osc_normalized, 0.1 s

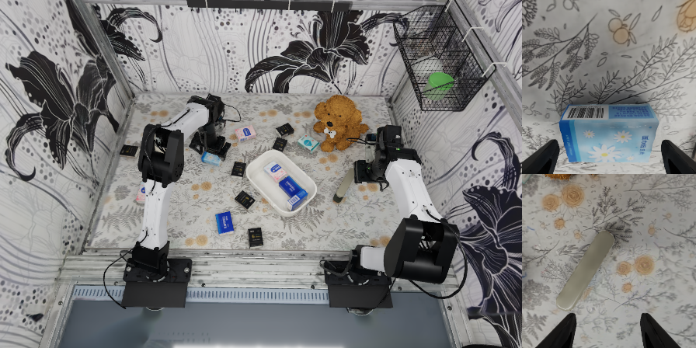R 276 -343 137, 35 -5 -94, -1 -100 5, 57. L 418 178 33, -3 1 -100, -33 -94 0, 89. Camera -191 -4 940, 50 0 -86, 1 -100 1

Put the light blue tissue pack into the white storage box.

[0.000, 0.000, 0.000, 0.000, 0.000, 0.000, -0.26, 0.002, -0.001, -0.003, 0.000, 0.000, 0.000, -0.99]
